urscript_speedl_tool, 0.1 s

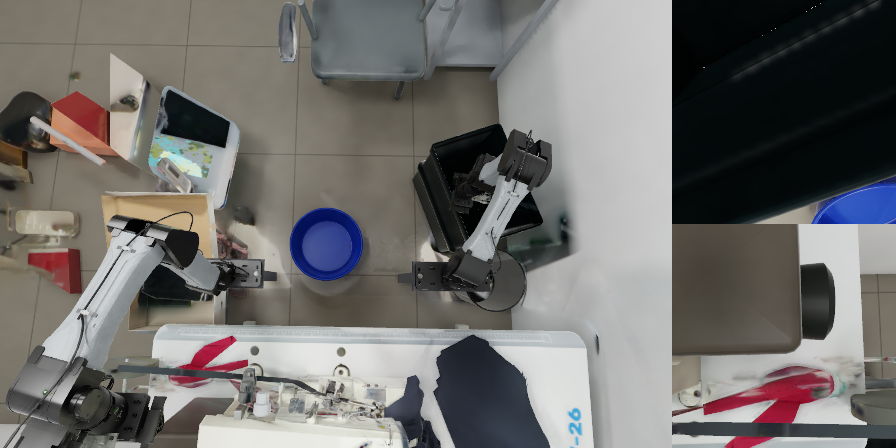R -360 672 -249, -3 88 -48, -100 -2 4, 92. L 435 1256 307, -6 100 5, -17 4 -98, 91. Camera 1705, 0 99 16, 100 0 0

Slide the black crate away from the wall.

speedl(in_tool([0.000, 0.000, 0.000, 0.00, 0.00, 0.00]), a=5) # right
rq_move(0) # right
speedl(in_tool([0.000, 0.000, 0.000, -0.02, 0.04, -0.05]), a=5) # left
rq_move(1) # left
